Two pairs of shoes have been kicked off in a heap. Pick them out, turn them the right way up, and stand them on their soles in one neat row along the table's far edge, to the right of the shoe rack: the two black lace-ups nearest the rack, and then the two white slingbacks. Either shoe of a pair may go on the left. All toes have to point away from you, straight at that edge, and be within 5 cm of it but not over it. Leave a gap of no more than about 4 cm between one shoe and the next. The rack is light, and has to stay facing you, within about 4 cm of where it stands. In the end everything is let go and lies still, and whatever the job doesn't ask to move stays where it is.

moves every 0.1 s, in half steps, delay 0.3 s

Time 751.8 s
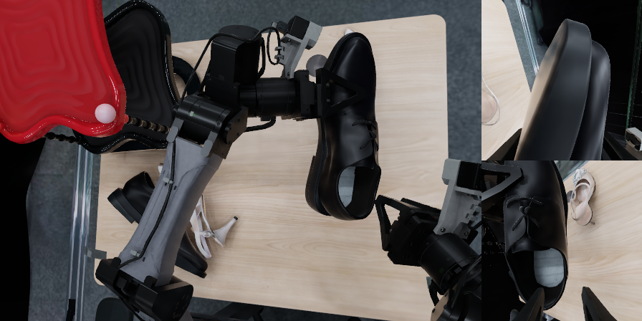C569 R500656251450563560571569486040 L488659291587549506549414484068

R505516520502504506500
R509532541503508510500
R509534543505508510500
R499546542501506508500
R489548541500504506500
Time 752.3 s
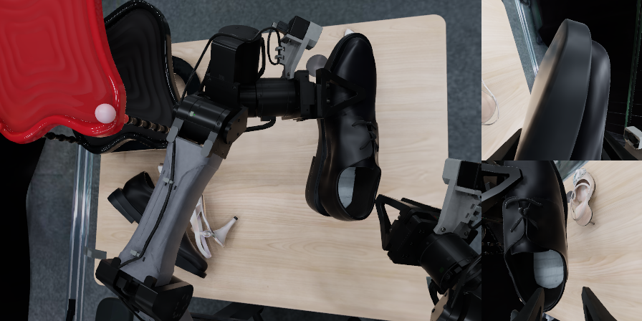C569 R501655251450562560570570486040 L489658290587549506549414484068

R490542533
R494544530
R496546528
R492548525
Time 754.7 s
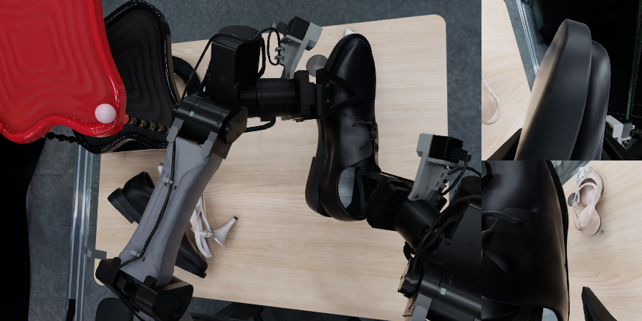C569 R493666261448560561567573486040 L488659290587549506549414485068

R498500498500498500460
R498500498500498500460
R500500498500500500483
R498494498497504510487 L506492496504506494490
R496494498497504512487 L506490496504506494490
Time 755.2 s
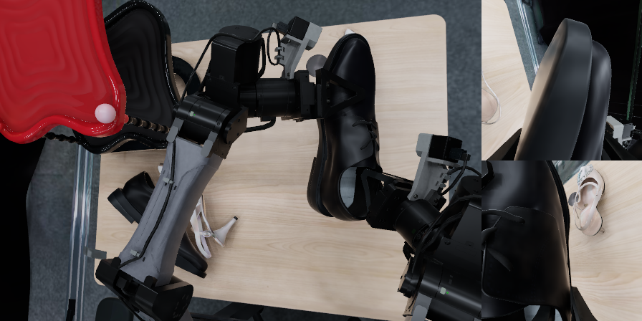C569 R493667261448560561569572488015 L488659291586550506551415486068

R496494498497504512488 L506490496504506494490
R496494498497504512490 L506490496504506494490
R496494498497504512490 L506490496504506494490
R496494498497504512490 L506490496504506494490
R496494498497504510490 L506490496504506494490
R498494498497504510490 L506490496504506494490
R498492498497504510490 L506490496504506494490
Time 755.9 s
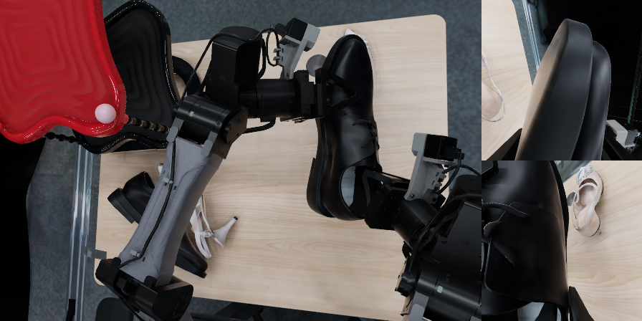C569 R493667261449561561571570490013 L488660291585552507552415488069

R498492498497504510490 L506490496504506494490
R498492498497504510490 L506490496504506494490
R498494498497502510490 L506492496504506494490
R498494498497502508490 L506492496504506494490
R498494498498502506490 L506492496504506494490
R498496498498502506490 L504494496504506496490
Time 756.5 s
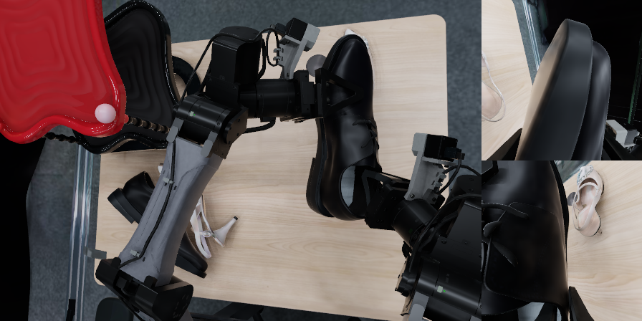C569 R493667261449561561570570489013 L488660291585552507552416488069

R498496498 L504494496504506496490
R498496498 L504494496504504496490
L504496496504504496490
L502496496502504496490
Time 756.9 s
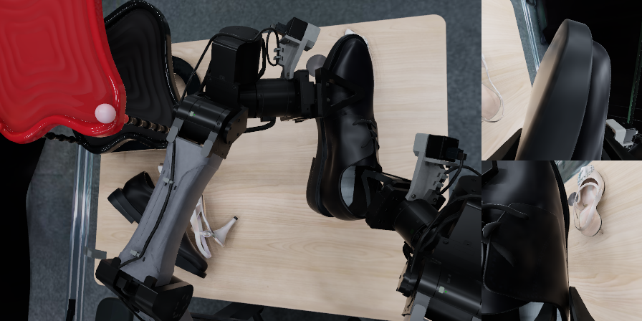C569 R493667261448560561569571489014 L488660291586551507552415488069

L502496496
L502498496
L502498496
L502498496
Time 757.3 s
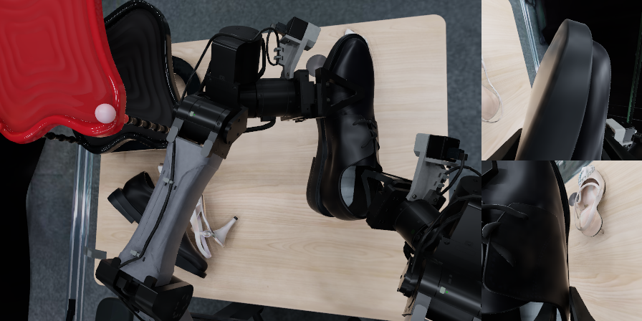C569 R493667261448559561569572489014 L488660291586551507551415487069

hold
L500498496
L500498496
L500498496
L493508479494506504524
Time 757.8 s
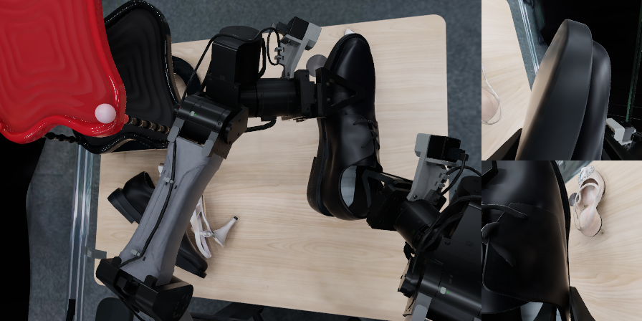C569 R493667261448559561569572489014 L488660291587550506550414487069

L489518463485508509524
L471496454481510509519
R509502515516490475492 L443494462468492522500
R513504515521486465492 L440494467462484527500
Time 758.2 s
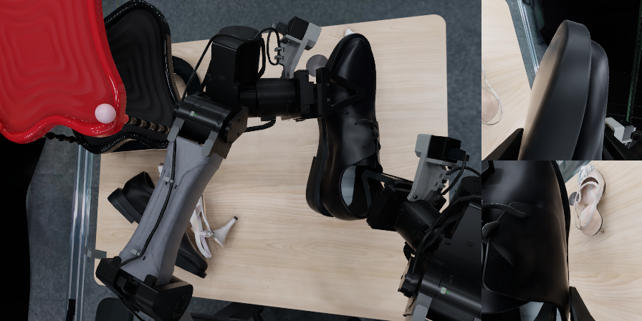C569 R492666260445558560563576483011 L488658290588547504547413482082

R517514509515488463492 L432482471458478529500
R520524501507492462492 L422480474453476533500
R518526497503492464492 L422488476453474535500
R509520513499490462492 L421494488459472533500
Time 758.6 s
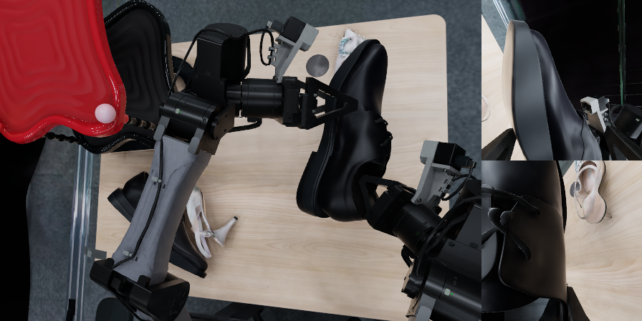C569 R492666259443557559553581474008 L486652287591540496537412471092

R500510530497488462492 L422522500459470537500
R499500538499486462492 L429544509455468539500
R497502540499486460492 L421552508459466541500
R493510538497486458492 L413570506455462545500
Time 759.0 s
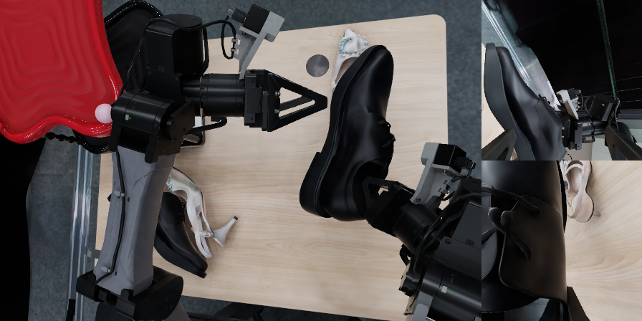C569 R492669259447564556557575468008 L478634285593536498533413464092

R487518537493486457492 L405572505454458547500
R494518530497486462492 L415572506457458545500
R490518533497486458492 L410582501454456547500
R483518541495486454492 L398590492450454548500
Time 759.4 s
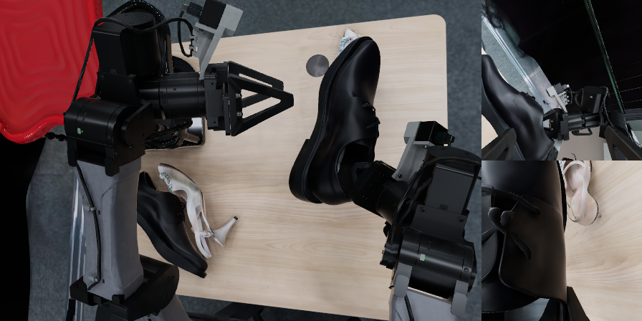C569 R488669264451572548563568463008 L470623285594534505533417455092

R472516548496482452492 L387576482452452549500
R464518549498480450492 L380556469460450547500
R467520544498482448492 L383550459464452548500
R467520542500482446492 L385556455464452548500
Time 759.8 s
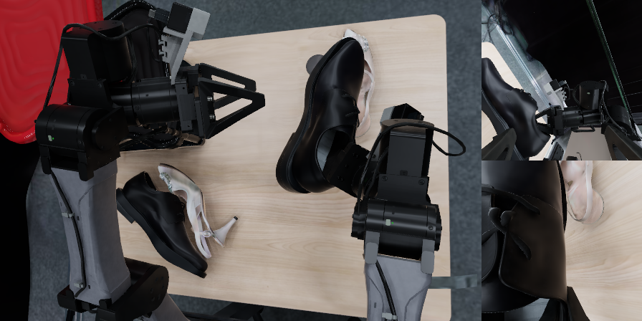C569 R481672269456581539570558458008 L460623286592537511538419454092

R490514531505484454492 L410566469459458543500
R486514531508484452492 L410576469457456541500
R478514532508484448492 L404584465457454541500
R467514542510482445492 L391582456459450541500
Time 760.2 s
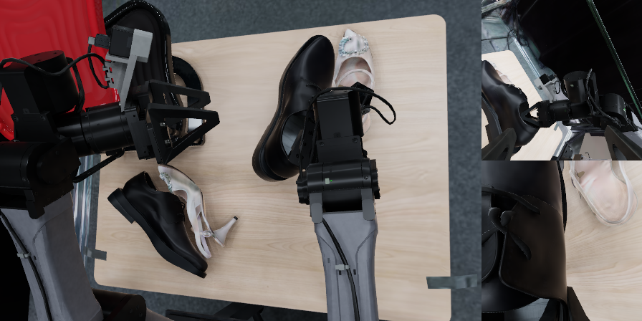C569 R469674275465589530579545458008 L447616281589540524546427450092

R449516538512478447492 L386572447467450544500
R451516533514478449492 L390572444467452542500
R457514533514480449492 L394582440465454542500
R486508531515482455492 L413590459457456535500
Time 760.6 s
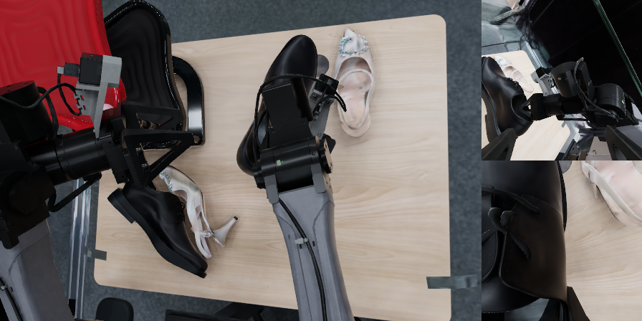C569 R459677278475593526585534459008 L438617275584543532554432450092

R486508533519482457492 L410602463453456535500
R482510531521482457492 L407612461449456532500
R467510536523480458492 L393620452447454532500
R478506532521478461492 L411606459448456530500
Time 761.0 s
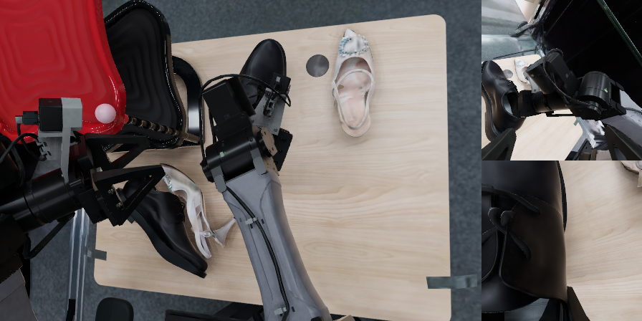C569 R445680280482596524590526464008 L428616266578546542562441448092

R481510537522478468492 L417608456446460526500
R491510543524482470492 L415618452440460524500
R484514555528482470492 L404634445434458521500
R498508556530484470492 L419616452434462519500
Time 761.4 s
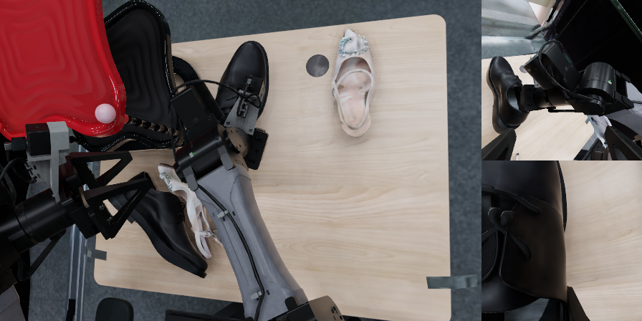C569 R435683281487596525592521468008 L419621263572549549569447451092

R502498548530482474492 L445598456437466515500
R511504541526484474492 L446604450433468511500
R517520543522484472492 L430624443425466507500
R519520542522484472492 L436618445425466505500
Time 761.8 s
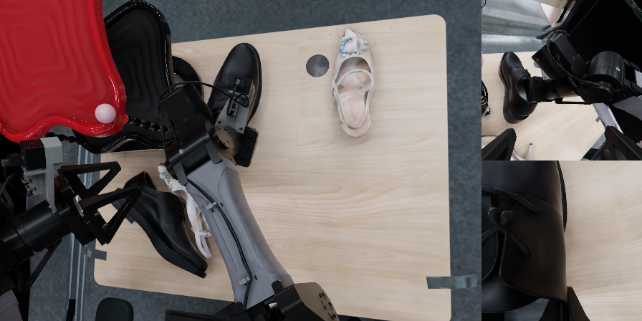C569 R431688282489596525593519469008 L410627261567552554574450455092

R519532538518484469492 L440616441426468501500
R519518536520482471492 L440622441424470496500
R519506536522482474492 L430634439420470492500
R519498538524482474492 L424638440419470488500
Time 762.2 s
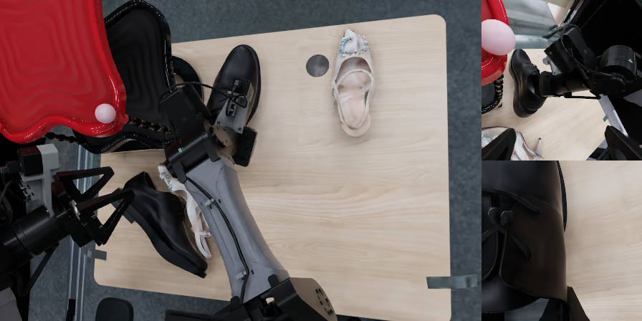C569 R430691283490597524593518469008 L403633259564553556577451459092

R519496538524482474492 L428638441419472482500
R519496536524482474492 L432638437419474478500
R519496536524482474492 L441628433422476476500
R520498534522482476492 L445624432426478472500
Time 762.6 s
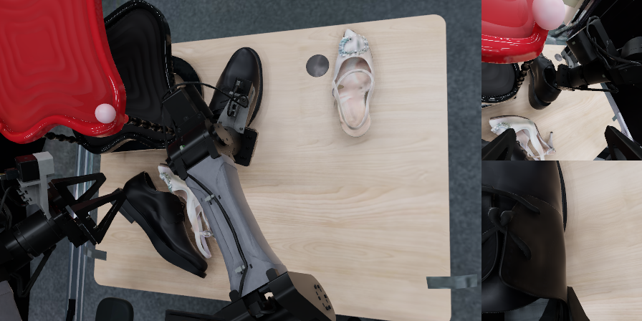C569 R430693283490597523593517468008 L392642259560555558580451465092

R522500528518484477492 L449622428426480468500
R525502520514488479492 L449624426426480464500
R525504514509490481492 L475602430428484467500
R522504506505492484492 L483600427429486463500
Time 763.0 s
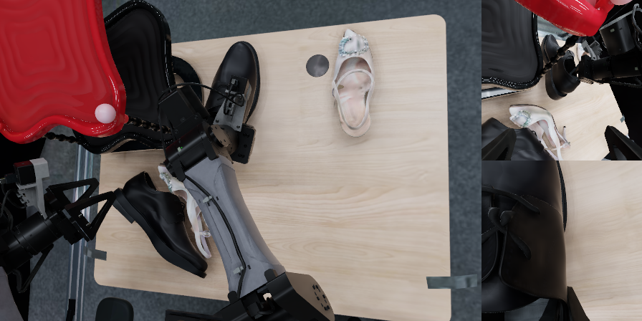C569 R429692285492596528594516471008 L379653258558555560580448471092

R516504501501496488492 L484600423431486459500
R510504499500498494492 L472612418431482453500
R506502498 L488600419429484453500
R504502496 L496596417433486451500
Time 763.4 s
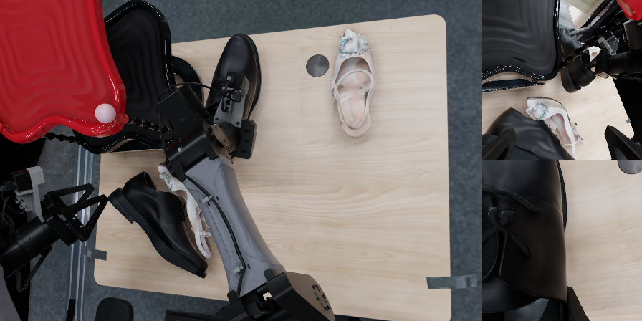C569 R431692287497595532597511477008 L370661256557553563580446474092

L498594416438488449500
L495602411438486443500
R500496500 L491612403438484437500
R500494500 L501608404441486435500
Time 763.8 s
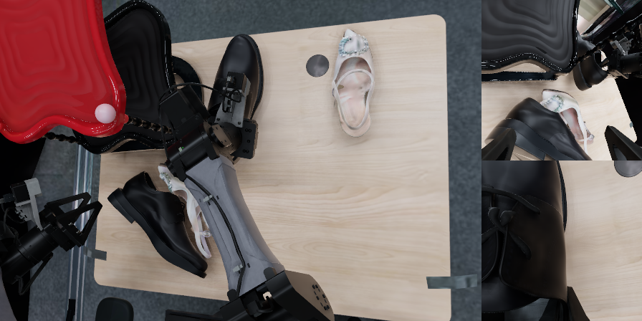C569 R432693287499595532597509478008 L360669253556550567578441479092

R500494500 L511598409445488436500
R500494500 L530574424444494440500
R500494500 L537568431444496440500
R500494500 L543564435444496438500
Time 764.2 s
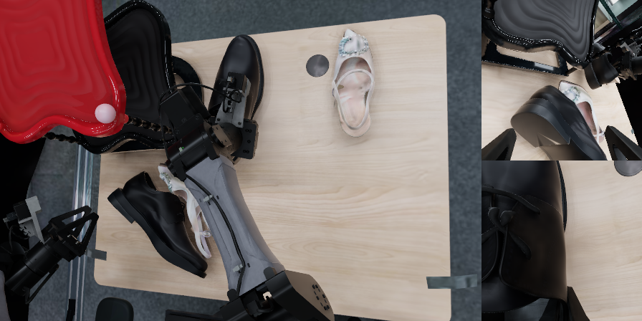C569 R432693287499595532597508478008 L350681246553544573574435485092

R500496500 L543568435445494434500
R500496500 L545570433443494432500
R500494500 L547562437445498434500
R500496500 L554554444445502436500
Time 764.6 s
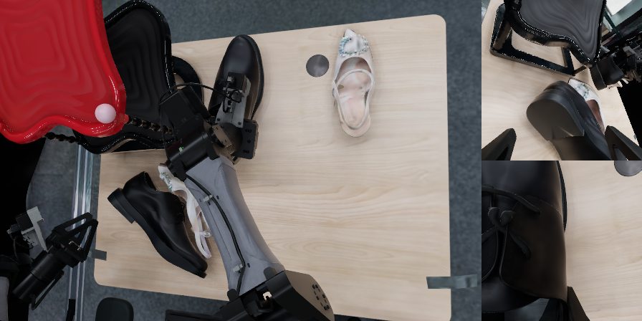C569 R432693287499595532597508478008 L346686243550540577573432487092

R498496500 L564548451445504436500
R498496500 L574546455443506436500
R498496500 L577544460441508435500
R498496500 L579544462441508433500
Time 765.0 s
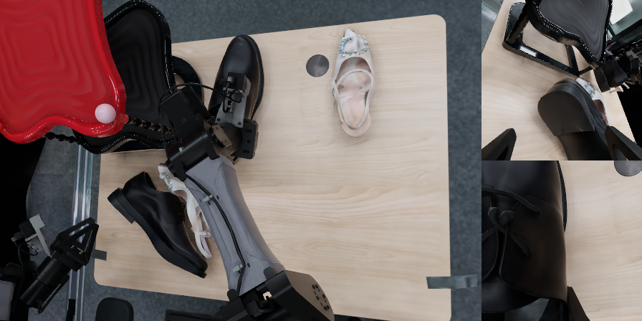C569 R432693287499595532597508478008 L344690241548537580571430490092

R498496500 L577542460439508433500
R498496500 L577540460439508433500
R500496500 L573538457439508435500
R500496500 L570536455439508435500
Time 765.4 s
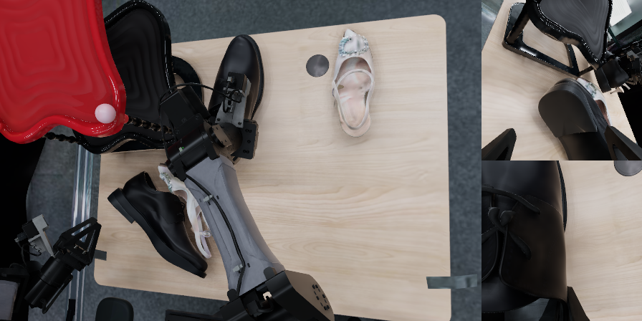C569 R432693287499595532597509478008 L345691241547535581570430490092

R498496500 L570536455439508435500
R498496500 L570536455439508435500
R500496500 L570532455440508437500
R500496500 L568522455442510444500
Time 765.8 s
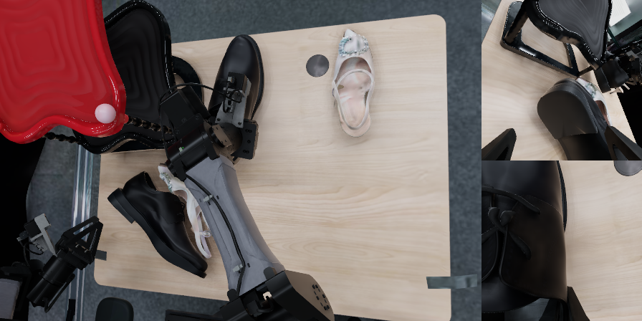C569 R432693287499595532597509477008 L345692241548535581570429490092

R500496500 L559512456447510452500
R500496500 L551504460455510461500
R500496500 L545500463462508465500
L538498469470508472500
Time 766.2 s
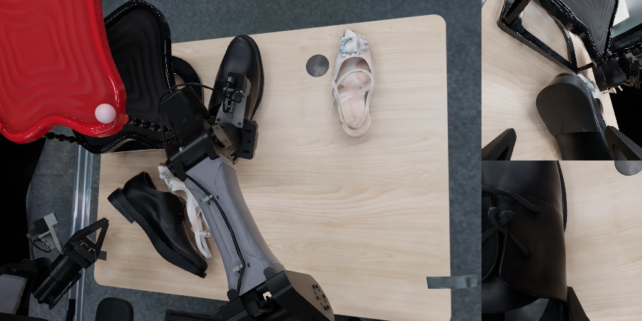C569 R432693287499595532597509478008 L348696241551535578562422495092

L532496474478506478500
L526494480483506483500
R500496500 L519492487489504489500
L513492493495502492500
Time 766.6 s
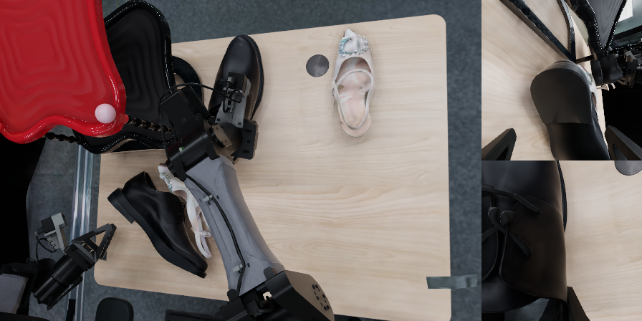C569 R432693287499595532597509478008 L351697238557539572552415505092

L506494496
L502494500
hold
hold
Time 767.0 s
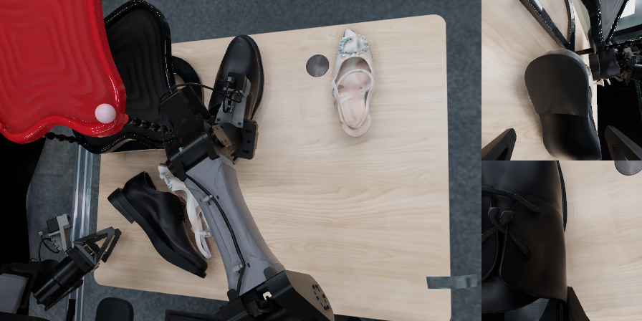C569 R432693287499595532597509478008 L354697236561540568547412509092

L496500502
L496500502
L496498502
hold
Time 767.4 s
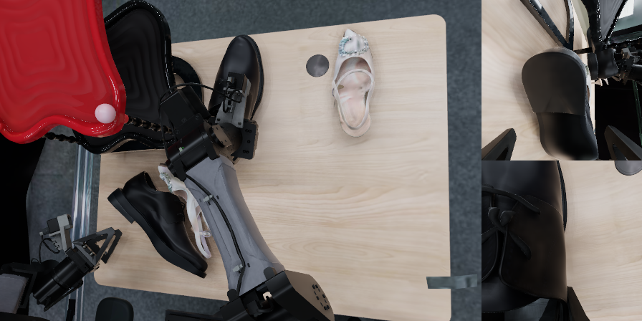C569 R432693287499595532597509478008 L355696236562540568546412510092

hold
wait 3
R513502493497492484492 L503514520500498500500
R527506488494484469492 L507526539498498498500
R525510492497480462492 L511524545500498500500
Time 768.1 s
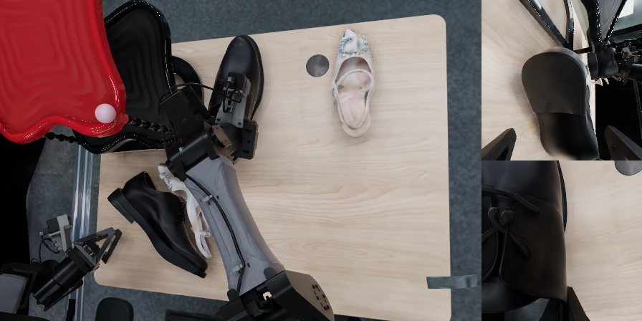C569 R432693287499595532597509478008 L355696236562540568547412509092

R516520499499476456492 L515518543500496502500
R499532512503476460492 L514516533502494502500
R486548523506478466492 L512514529502494502500
R493574518500484470492 L506506529504494504500
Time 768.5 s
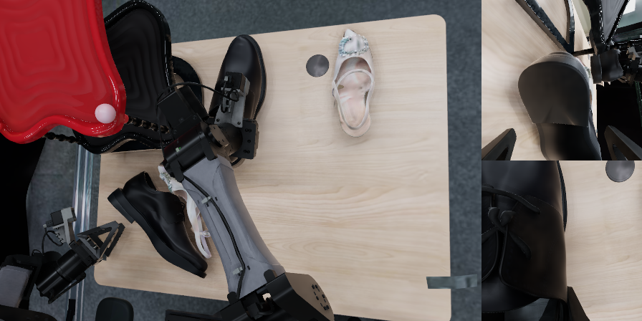C569 R434690287504594533598502482008 L356698240563540567547412509092

R503588508494488471492 L504502526506494506500
R505588508494492475492 L502498522506494506500
R506582506495494480492 L501494520506494506500
R504578504495496482492 L497490518505496508500
